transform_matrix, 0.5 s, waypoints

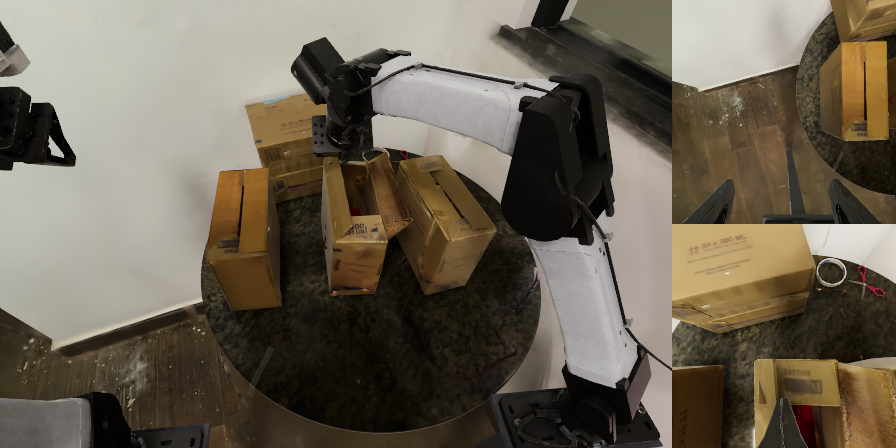R 470 -20 258, 58 0 -81, -2 -100 -1, 0. L 275 359 417, 44 1 -90, 0 -100 -1, 69. Camera -76 36 678, 64 -6 -76, -9 -100 0
right matrix: 0.813 -0.015 0.582 0.470 -0.016 -1.000 -0.004 -0.020 0.582 -0.006 -0.813 0.258; gripper: 0.000
left matrix: 0.898 -0.003 0.439 0.275 -0.008 -1.000 0.008 0.359 0.439 -0.010 -0.898 0.417; gripper: 0.069

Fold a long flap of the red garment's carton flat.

right matrix: 0.838 0.006 0.546 0.464 0.009 -1.000 -0.002 -0.024 0.546 0.006 -0.838 0.195
left matrix: 0.899 -0.002 0.438 0.275 -0.007 -1.000 0.009 0.359 0.438 -0.012 -0.899 0.417; gripper: 0.070
